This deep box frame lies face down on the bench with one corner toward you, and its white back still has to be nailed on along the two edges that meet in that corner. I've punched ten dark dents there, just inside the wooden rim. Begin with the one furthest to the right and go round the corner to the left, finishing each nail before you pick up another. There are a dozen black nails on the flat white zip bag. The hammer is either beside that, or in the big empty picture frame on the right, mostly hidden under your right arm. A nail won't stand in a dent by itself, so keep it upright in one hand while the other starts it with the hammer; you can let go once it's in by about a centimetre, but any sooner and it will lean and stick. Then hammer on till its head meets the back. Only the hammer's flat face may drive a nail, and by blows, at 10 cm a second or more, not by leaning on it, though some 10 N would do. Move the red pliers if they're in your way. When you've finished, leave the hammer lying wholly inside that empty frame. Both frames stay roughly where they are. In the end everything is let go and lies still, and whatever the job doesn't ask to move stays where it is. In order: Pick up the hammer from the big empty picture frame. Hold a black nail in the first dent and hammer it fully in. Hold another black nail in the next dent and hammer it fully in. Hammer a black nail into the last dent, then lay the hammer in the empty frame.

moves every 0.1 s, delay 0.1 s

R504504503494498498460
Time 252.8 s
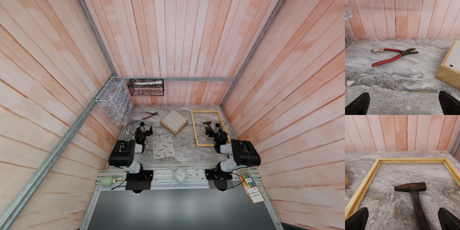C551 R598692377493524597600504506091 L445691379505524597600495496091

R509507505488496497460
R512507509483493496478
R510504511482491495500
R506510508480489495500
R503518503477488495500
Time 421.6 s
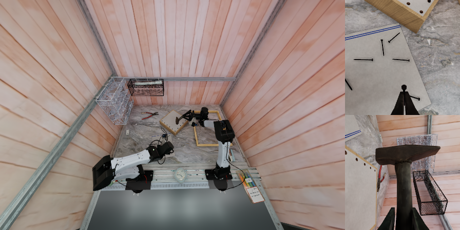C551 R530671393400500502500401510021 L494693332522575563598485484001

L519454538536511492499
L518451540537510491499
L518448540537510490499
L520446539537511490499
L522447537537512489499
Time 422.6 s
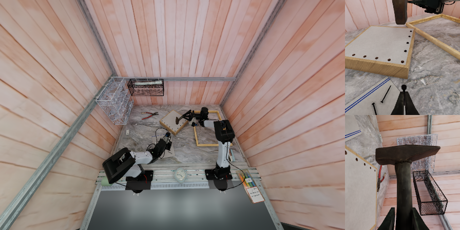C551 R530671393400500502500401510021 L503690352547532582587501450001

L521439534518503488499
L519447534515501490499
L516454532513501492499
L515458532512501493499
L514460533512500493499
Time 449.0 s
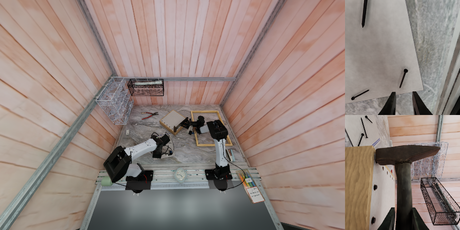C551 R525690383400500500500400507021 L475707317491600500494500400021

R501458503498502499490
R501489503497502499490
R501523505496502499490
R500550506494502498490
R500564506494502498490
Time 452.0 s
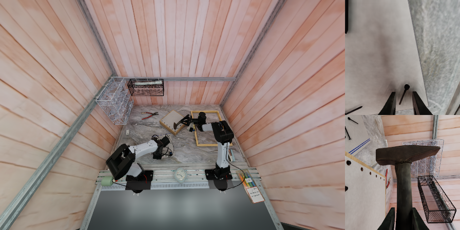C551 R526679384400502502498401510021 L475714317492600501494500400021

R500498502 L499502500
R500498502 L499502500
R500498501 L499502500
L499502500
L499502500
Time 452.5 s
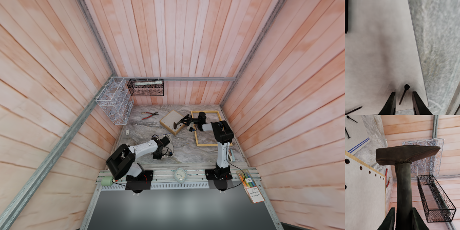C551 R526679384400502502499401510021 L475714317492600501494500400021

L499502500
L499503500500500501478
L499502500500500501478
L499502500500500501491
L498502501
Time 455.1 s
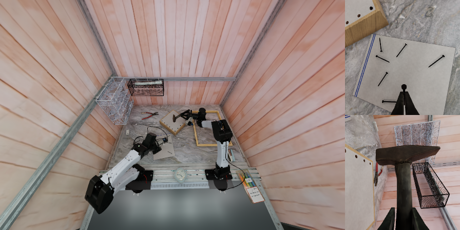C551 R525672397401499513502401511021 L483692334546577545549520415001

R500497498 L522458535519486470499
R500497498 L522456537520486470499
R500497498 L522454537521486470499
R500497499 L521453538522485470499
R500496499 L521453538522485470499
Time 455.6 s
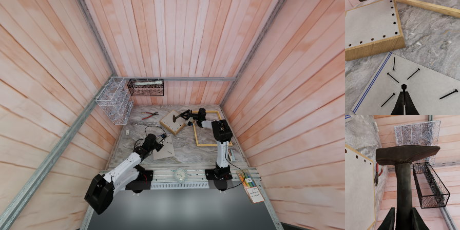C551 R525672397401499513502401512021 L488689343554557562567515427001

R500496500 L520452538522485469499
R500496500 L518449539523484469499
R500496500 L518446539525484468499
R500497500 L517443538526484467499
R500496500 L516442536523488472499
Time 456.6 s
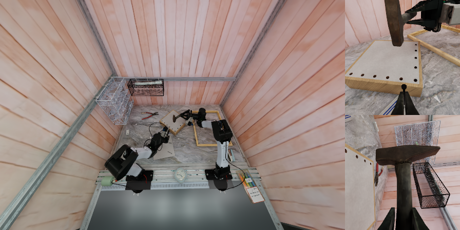C551 R525672397401499513502401511021 L499684364551525582584502446001

R500497500 L515461531510498491499
R500497500 L515461532510499491499
R500497500 L514468528510499491499
R500498500 L513474525510499491499
L511478516510500491499
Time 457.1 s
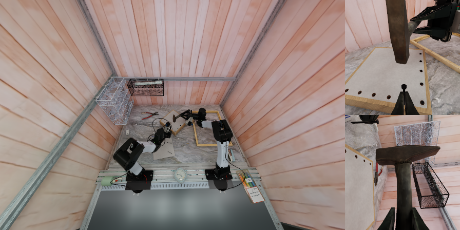C551 R525671397401499513502401511021 L503685374550524583585502448001

L508475512510500491499
L507471509511500490499
L506471508511500490499
L506477507510500491499
L505481506510500492499
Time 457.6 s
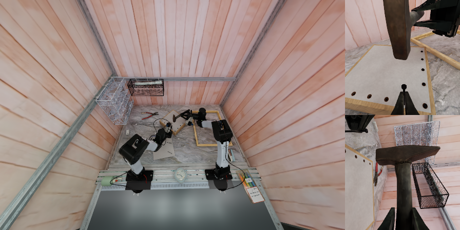C551 R525671397401499513502401511021 L504688375550524583585502448001

L504481505509500492499
L504478505509500492499
L504476505509500492499
L504476505509500492499
L504480504509500492499
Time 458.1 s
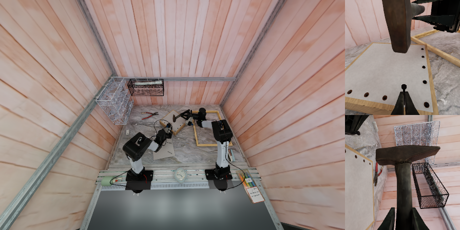C551 R525671397401499513502401511021 L505691375550522583585502448001

L503482504508500493499
L503480504508500493499
L504475505508500492499
L504472505509500492499
L504473505508500492499
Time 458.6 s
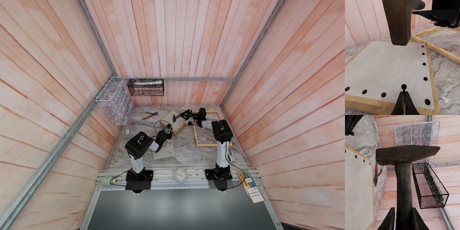C551 R525671397401499513502401511021 L505693375550522584585502448001

L504474505508500493499
L504474504508500493499
L503476504507500494499
L503480504506500495499
L503485503504500496499
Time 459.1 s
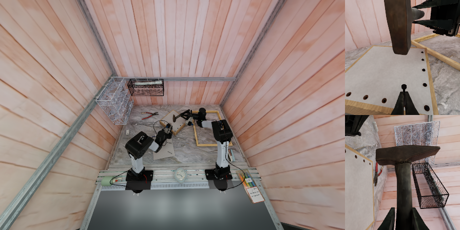C551 R525671397401499513502401511021 L505690376551517584586501448001

L502488502503501498499
L502492502
L501495501
L500496501
L500497500
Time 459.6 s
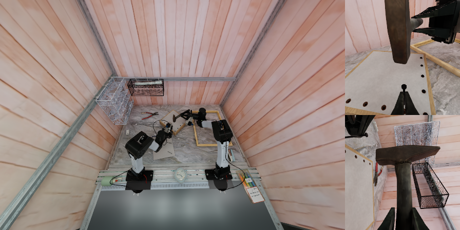C551 R525671397401499513502401511021 L506688377552514584585500448001

L500498500
hold
hold
L500502500
L500502500
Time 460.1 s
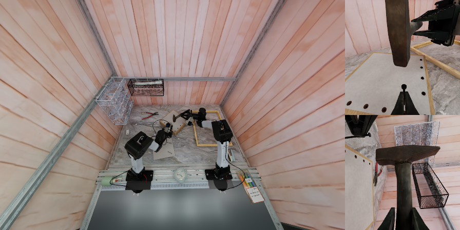C551 R525671397401499513502401511021 L506687377552513584585500448001

L500502500
L499502499
L499502499
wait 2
L500502500
R497499495 L499509500
R495498491 L498515500
R496498491 L498515500
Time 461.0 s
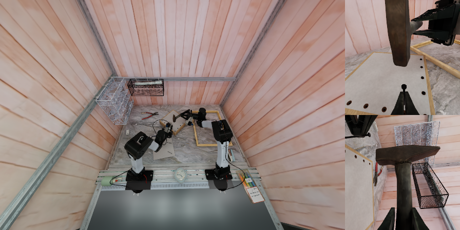C551 R525671397401499513502401510021 L506687377552513584585500448001

R494499488 L498519499
R493501486500500500490 L499519498
R493504486 L499519497
R494505489 L498517497
R495504491 L498515497
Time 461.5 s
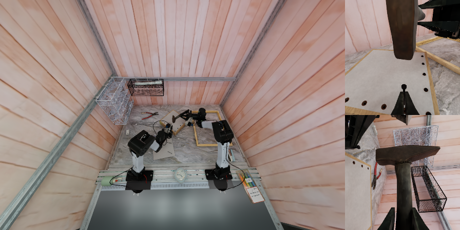C551 R523669393401499511502401510021 L505691377552514584585500448001

R496502491 L499514497
R496501490 L499517497
R495501490 L499520497
R495501492 L498516497
R497503494 L498512497
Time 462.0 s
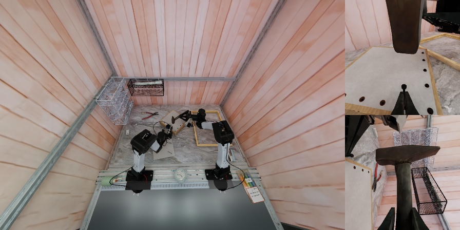C551 R522669391401499511502401510021 L505694377552513584585500448001

R498504496 L498508497
R499504497 L499509497
R499504497 L498510497
R499504497 L498511497
R499503497 L498510497
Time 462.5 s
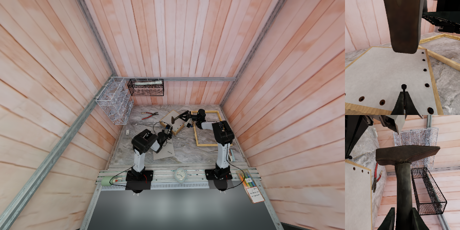C551 R522669390401499512502401510021 L505695377552513584585500448001

R499501499 L499506498
L499505499
L499505499
L499505499
L499505499
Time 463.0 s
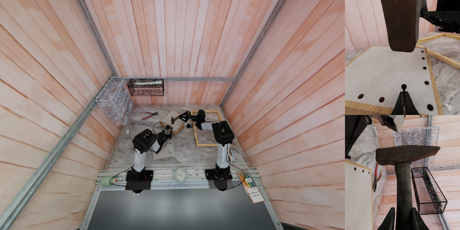C551 R522669390401499513502400510021 L505695377552512584585500447001

L499505499
L499505499
L499505499
L499505499
L499505499
L499505499
R499516499 L499506499
R499531498 L499507499
R498544498499500501490 L499508499
R497557501 L499510499
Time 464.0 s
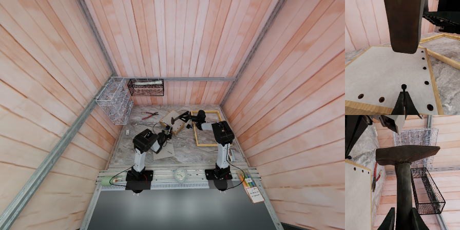C551 R522670389401498513503400507021 L505695377552511584585500447001

R497567502496500500490 L499511499
R498566502496500499490 L499512499497499501499
R499531501497501500490 L499512499497499502499
R499508500496501499490 L499510499497500502499
R499496501493501497490 L499510499497500502499
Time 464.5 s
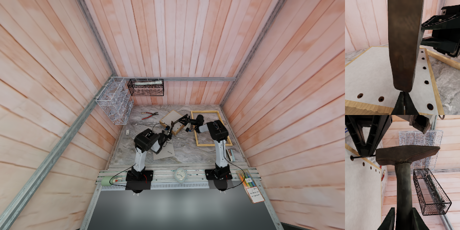C551 R521681389401495512505400503021 L505696376553509585585500447001

R500482501493501497490 L500510499496500502499
R499468501494501498490 L500510499496499502499
R499460501496501499490 L499510499496499502499
R499489503496501499490 L499510499496500502499
R498521505495501499490 L498510500497499502499
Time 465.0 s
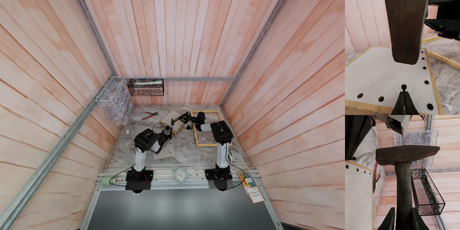C551 R521669388401496512505400504021 L505696376553509585585500447001

R498547507494501498490 L499510499497500502499
R498562507494501498490 L500510499497500502499
R498568506494501498490 L499509499497499502499
R499566504496501499490 L500509499497500502499
R500531502 L499509500497499502499
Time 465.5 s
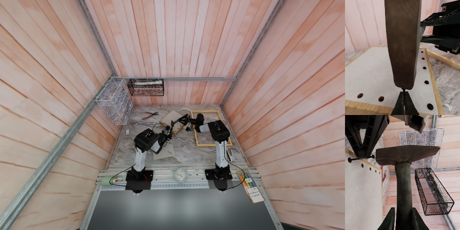C551 R521682389401496512504400507021 L505696377553510584585500447001

R500507501497501499490 L498507500
R500495502494501497490 L499506499
R500481502494501497490 L499505500
R500467501495501498490 L499504500
R500459501496501499490 L499504500
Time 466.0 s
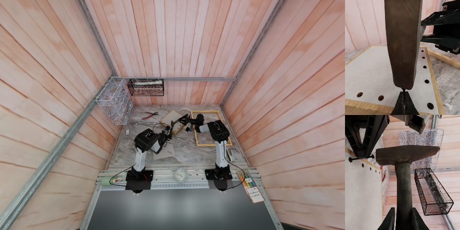C551 R521677389401497512504400506021 L505696377552510585585500448001

R499489503496501499490 L499505499
R499522505495501499490 L499504500
R498549507493501498490 L500504500
R498563507493501498490 L500504500
R498568506494501498490 L500504499
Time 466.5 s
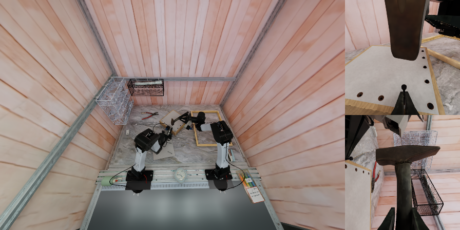C551 R521676389401497512504400506021 L505696376552510585585500448001

R499565504496501499490 L500504499
R500531502 L500504500
R500505501
R500492502494501498490
R500479502494501498490
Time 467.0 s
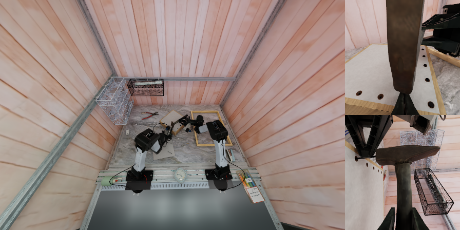C551 R521683389401496512505400506021 L505697377552511585585500448001

R500465501495501498490
R500458501497501499490
R499489502496501499490
R499522505495501498490
R498550507494501498490
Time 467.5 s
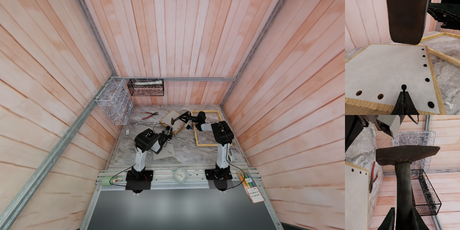C551 R521669388401495512505400504021 L505697377552511585585500448001

R498564507494501498490
R498570506494501498490
R499566504496501499490
R500530502
R500504501
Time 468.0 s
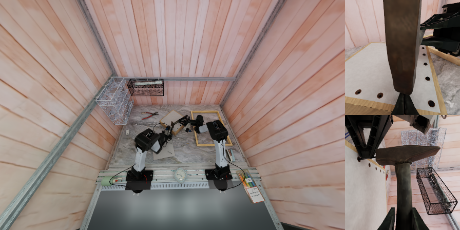C551 R521684389401496512505400507021 L505698377552513585585500448001

R500494502495501498490 L500498500
R500493502495501498490 L500497500
R500485502496501498490 L500498500
R500484501496501498490 L500498500
R500486502496501498490 L500498500
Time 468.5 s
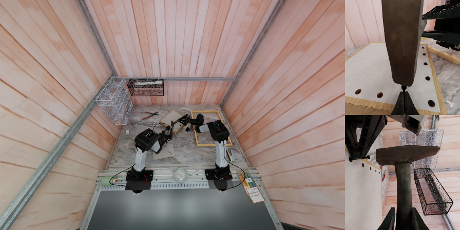C551 R521680389401496513504400506021 L505698377552513585585500448001

R499489502496501499490 L500498500
R499493503496501499490 L500498500
R499496503495501499490 L500498500
R499495503495501499490 L500498500
R499492503496501499490 L500498500
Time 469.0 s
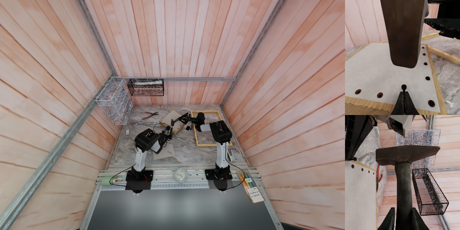C551 R521675388401497513504400507021 L505698377552513585585500448001

R499490504497501499490 L500498500
R499491504 L500498500
R499495504 L500498500
R498497505 L500498500
R498498505 L500498500
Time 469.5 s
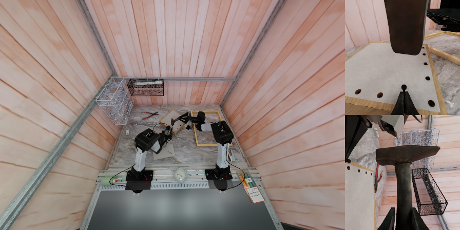C551 R521672388401498513503400509021 L505698377552513585585500448001

R498498505 L500498500
R498498505 L500498500
R498497504 L500498500
R499497504 L500498500
R499497503 L500498500
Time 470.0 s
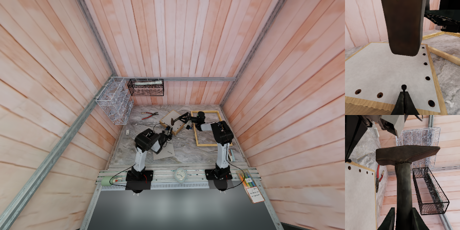C551 R521672389401499513503401510021 L505698377552513585585500448001

R500498502 L500498500
L500498500
L500498500
L500498500
hold
R500494500 L500495500500500499514
R499489499 L500492500500500499512
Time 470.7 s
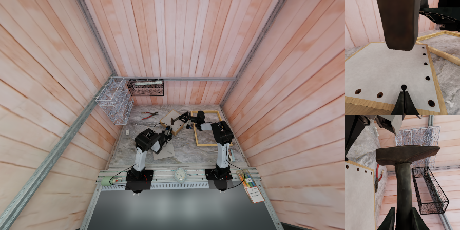C551 R521672389401499514503401510021 L505698377552513585585500448003

R499484499 L501489500500501499509
R499481498 L505487500
R499500499 L502484496
R499523499 L500481491502502498500
R499543500 L498477488503502497500
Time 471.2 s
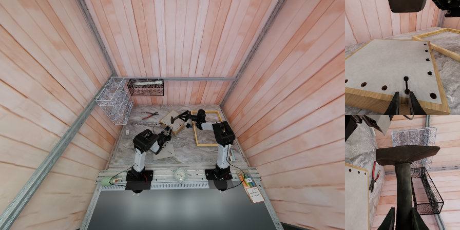C551 R521667389401498513503400508021 L502699374550517585586500449012

R500557500 L499472488505502496500
R500570500497500498490 L502453492510503493500
R501572497496499498490 L505437497516503489500
R501568496 L505434498512500489500
R501564495 L505438497507497489500
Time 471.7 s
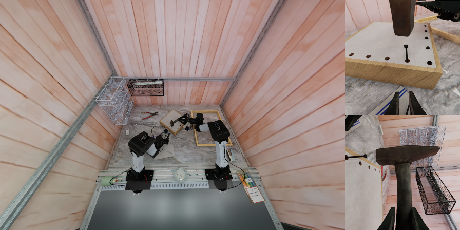C551 R520684391401499513503400509021 L497703366548529583586501449012

R502562494 L503441496502495490500
R502544494497500498490 L501447495498493490505
R503530494493501496490 L497457493494492492505
R503518494489501495490 L496463493492491493500
R503504494489501494490 L498465496495493493500
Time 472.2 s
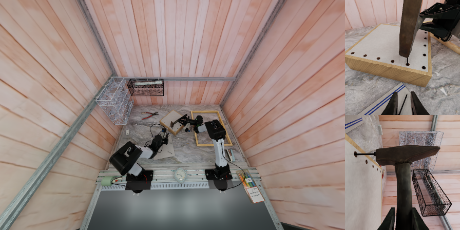C551 R520684390401494512506400501021 L493694360542538583590494457017

R503490494490501495490 L502463501498494492500
R503477495493501497490 L504462504500495492500
R503467496495501498490 L506457505502496491500
R502466496495501498490 L507451506504496490500
R502469497494501498490 L508449506506496489500
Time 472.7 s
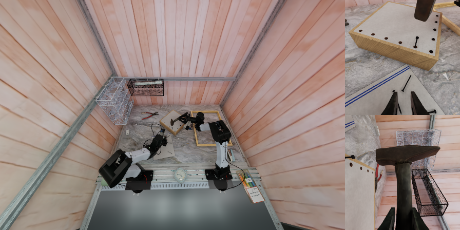C551 R520672389401497512504400505021 L489696356534552578593492465017

R501498500494501498490 L509450506506496489500
R501525502495501498490 L508451506506496489500
R500549503495501498490 L508450507506496489500
R500564502495501498490 L508449507506496488500
R500573501495501498490 L509449507506496488500
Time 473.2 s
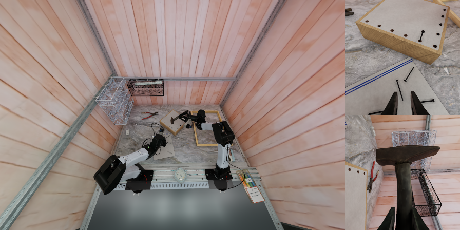C551 R520669389401497512503400505021 L487696353529559575595490471017

R501573499495501499490 L509449507506496489500
R502568497 L509450507506496489500
R502563496 L508450507506495489500
R502561495 L508451507506495489500
R502546495496500498490 L508451506505495489500
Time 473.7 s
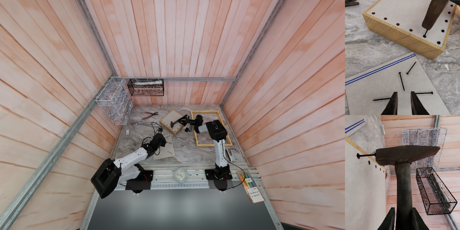C551 R520685390401494512506400502021 L484694350524566571597489478017

R503531495492500496490 L508451506505496489500
R503520495488501494490 L507452506506496489500
R503506494488501494490 L507453506506496489500
R504491494490501494490 L507454506506496489500
R503478495492501496490 L508454507506495489500
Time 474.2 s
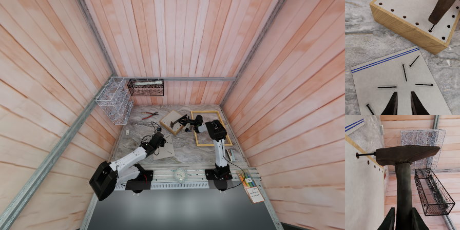C551 R520684390401497512504400505021 L481692347520573566598488484017

R503468496495501498490 L508453508506495489500
R503466496495501498490 L507454507506495489500
R502469497494500498490 L507454507506495489500
R502499500494500498490 L506455507505495489500
R501526502495501498490 L506456507505495489500
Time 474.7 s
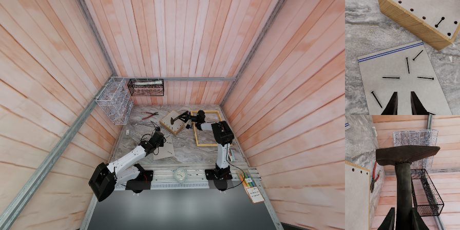C551 R520667389401497512503400505021 L479690344515578561599487491017

R501549502495500498490 L507456507505496489500
R501564501495500498490 L507459506505496489500
R501574500494500498490 L507459506505496489500
R502573498495500499490 L507460506505496489500
R503568497 L507459506504495489500
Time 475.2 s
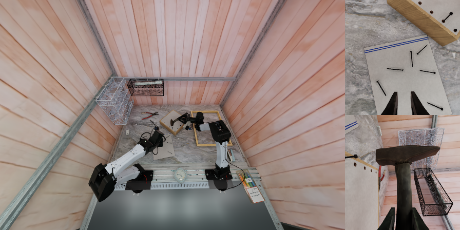C551 R520682390401499512502400508021 L477689341511583555599488497017

R503563496 L506460506504495489500
R503563495 L506462506504495489500
R503547495495500497490 L506466506503496489500
R504533494491501495490 L505468505503496489500
R504521494488502494490 L506468506503496489500
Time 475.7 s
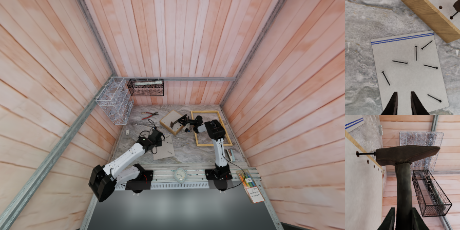C551 R520685390401493511507400499021 L474687339508587549599488504017

R505507494488502494490 L507469506503496490500
R504493494490501495490 L507469506503496490500
R503480495492501496490 L507470507503496490500
R503468496495501497490 L506473508503496490500
R503465496495501498490 L506475509503496491500
